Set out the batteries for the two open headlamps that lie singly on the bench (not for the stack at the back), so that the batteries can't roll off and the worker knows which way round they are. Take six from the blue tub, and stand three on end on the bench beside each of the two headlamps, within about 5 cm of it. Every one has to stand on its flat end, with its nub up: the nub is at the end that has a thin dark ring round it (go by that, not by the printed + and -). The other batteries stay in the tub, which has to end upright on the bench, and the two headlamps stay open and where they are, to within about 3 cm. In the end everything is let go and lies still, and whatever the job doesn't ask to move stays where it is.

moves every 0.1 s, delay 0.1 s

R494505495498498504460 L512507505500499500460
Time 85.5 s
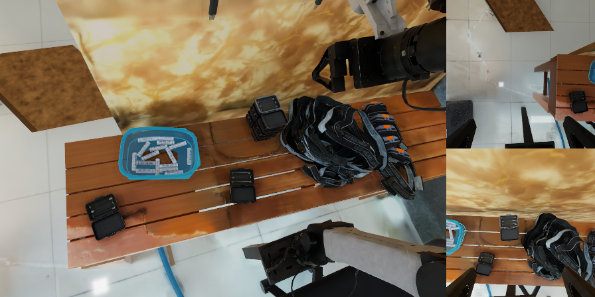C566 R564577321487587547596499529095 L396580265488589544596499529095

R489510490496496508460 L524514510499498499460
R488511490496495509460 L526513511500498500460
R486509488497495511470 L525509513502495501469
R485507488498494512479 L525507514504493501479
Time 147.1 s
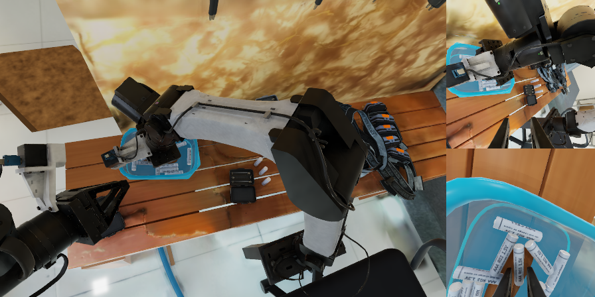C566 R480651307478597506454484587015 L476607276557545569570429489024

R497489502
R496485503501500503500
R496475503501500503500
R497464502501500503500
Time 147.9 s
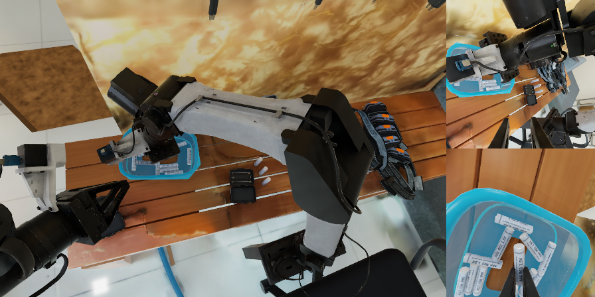C566 R479644307476597506454484587009 L476607276557545569570429489024

R504455490490505524500
R504463488489505526500
R500465486489504528500
R497463485489504530500
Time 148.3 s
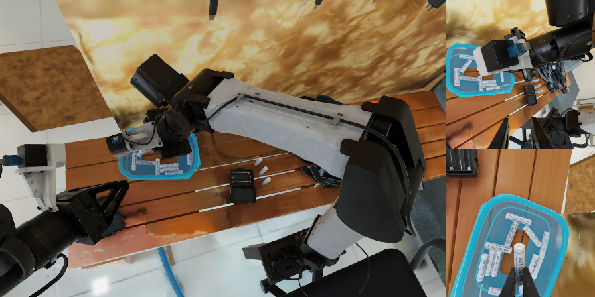C566 R483635303460592499462484591009 L476607276557545569570429489024

R495459487490504531500
R494458488490505532500
R494457488490504532500 L498504509502502501500
R495457487491504532500 L496508519504504502500
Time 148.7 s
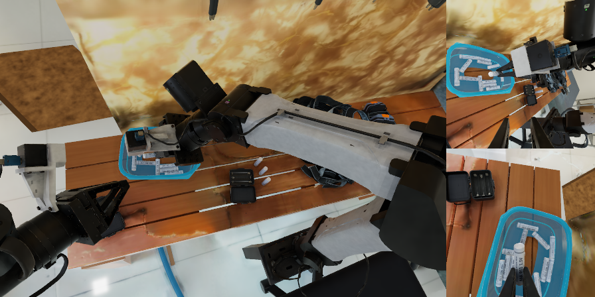C566 R486630298440580493472487595009 L476607276557545569570429488024

R492462492494502526500 L498513527506506503500
R491467497498501519500 L499513529507506503500
R489472503500500513500 L503507524508507502500
R493478503501500509500 L504500521509507501500
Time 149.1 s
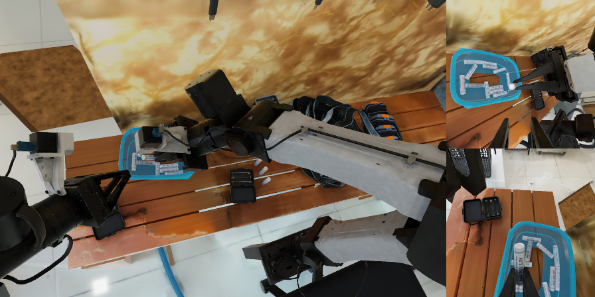C566 R486625295426567490478490597009 L475613283557546568572432486024

R496481502501499508500 L503496516509506500500
R497482502502499507500 L504495514508505500500
R498484502502499506500 L505495513507504500500
R499489501501499504500 L506497513505503500500
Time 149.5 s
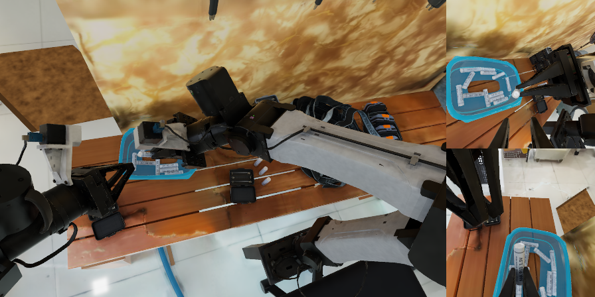C566 R484622296423563490479489597009 L476614286560544567571433480024

R500495500 L506497513504502500500
L506495513505502500500
L507493514506502500500
L505491514506502500500
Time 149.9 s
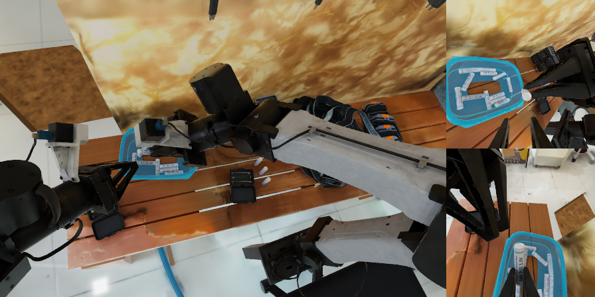C566 R484619296421561490478488597009 L476617288560544566572433479024

L504489512506501499500
L503487510505501499500
L503487509505501499500
L502489509504501499500
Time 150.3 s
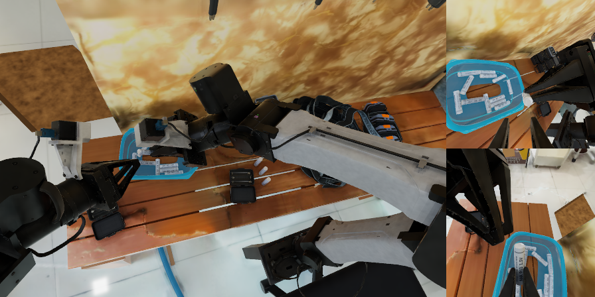C566 R484619296421561490478488597009 L477617289560543567572434478024

L502489508504501499500
L502490507504501500500
L502494503
L501498501
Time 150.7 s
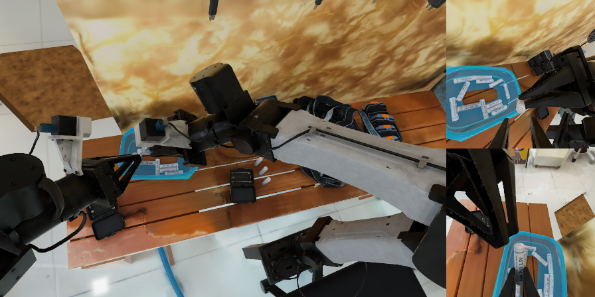C566 R484619296421561490478488597009 L478615291561541568571434475024

hold
hold
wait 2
L503502503
L505503506
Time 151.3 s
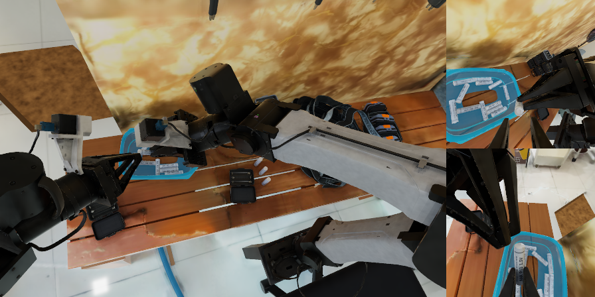C566 R484620296421561490478488597009 L478614291562540568571434475024

L506504508
L506502508
L506500507
L507500507
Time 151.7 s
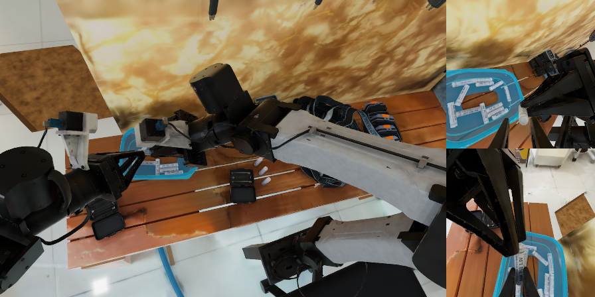C566 R484620295422561490478488597009 L479616293562542567571434475024

L506499506
L504499504
L501499503
L500498502
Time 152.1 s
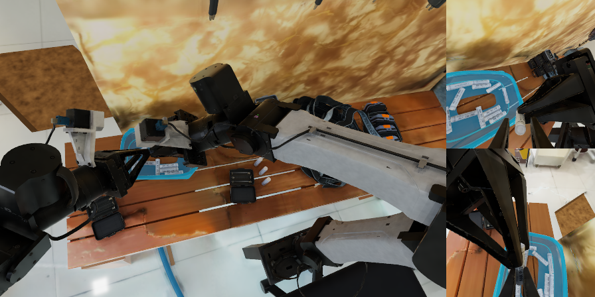C566 R484620295422561490478488597009 L481617295562541567571435474024

L500499502
hold
L500500501500499499483
L500500500500500499483
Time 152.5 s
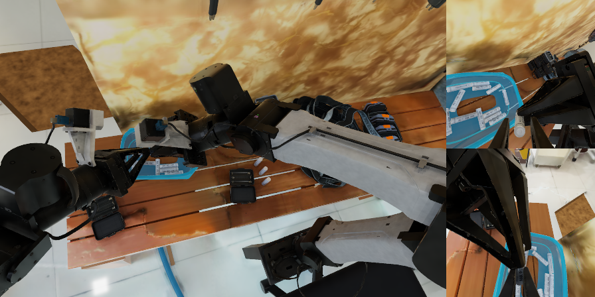C566 R484620295422561490478488597009 L481616295562540568571435474020

L500501500500500500492
hold
hold
hold
R498496502501500500516 L499498498500501500500
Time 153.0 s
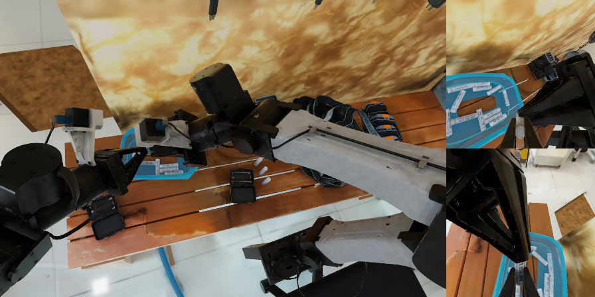C566 R484620296422561490478488597009 L481616296561540568571435475010

R497493502502499500516 L497495497501502500500
R503489503502499500510 L490489494
R511490501 L484483491
R511499502500502495500 L473488486498502509500
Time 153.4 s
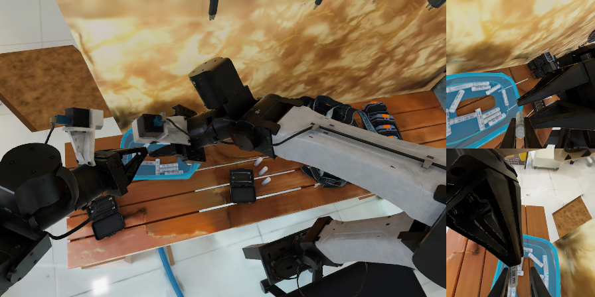C566 R484617297421561491478486597024 L480615295562540568571434474010

R507505503499504491500 L466498481496503517500
R499513503499505486500 L463512479492504523500
R495522504498507483500 L462524476489504526500
R492532501496508479500 L461532474487504528500
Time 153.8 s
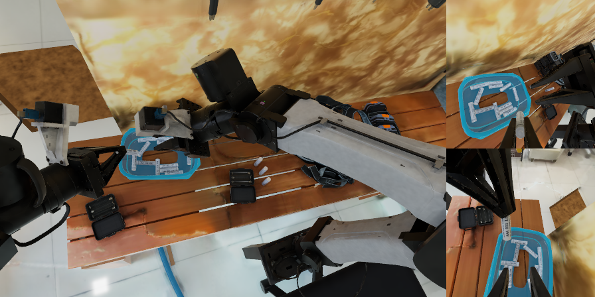C566 R485616300425566495481486597024 L471612293556548568578443475010

R494538500495509478500 L460533473487504529500
R495536501495510478500 L457530473488503529500
R496535502496511478500 L456527474489503529500
R499526501496509483500 L467519479492503522500
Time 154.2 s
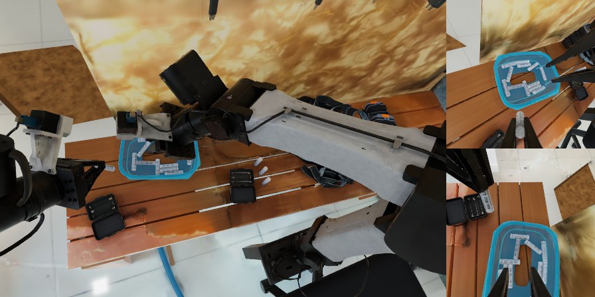C566 R481624301439579498485491598024 L460620288543567560590462478010

R501525500497508484500 L470517480493503520500
R503524499497508485500 L472515481493503519500
R500524498497507486500 L471514482494502518500
R501521496497505489500 L477509486495502514500
